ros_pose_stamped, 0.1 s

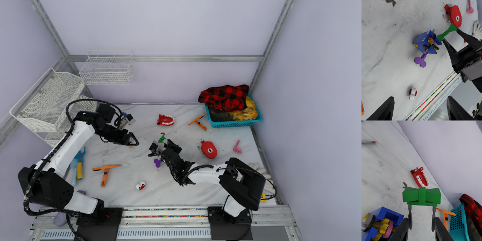R 311 -7 157, 90 27 -33, 43 -54 72, 33. L 278 157 223, 5 -57 -82, -38 -77 52, 66. Camera -105 -70 883, 62 -1 -79, -1 -100 1
right_pose: {position: {x: 0.3112, y: -0.0073, z: 0.1566}, orientation: {x: 0.681, y: 0.447, z: 0.556, w: 0.166}}
right_gripper: {position: 0.0334}
left_pose: {position: {x: 0.2776, y: 0.1569, z: 0.2231}, orientation: {x: 0.937, y: -0.176, z: 0.080, w: 0.292}}
left_gripper: {position: 0.0665}

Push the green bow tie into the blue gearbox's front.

right_pose: {position: {x: 0.2896, y: -0.0100, z: 0.1978}, orientation: {x: 0.592, y: 0.429, z: 0.642, w: 0.232}}
right_gripper: {position: 0.0006}
left_pose: {position: {x: 0.2766, y: 0.1235, z: 0.2286}, orientation: {x: 0.913, y: -0.130, z: -0.007, w: 0.387}}
left_gripper: {position: 0.0671}
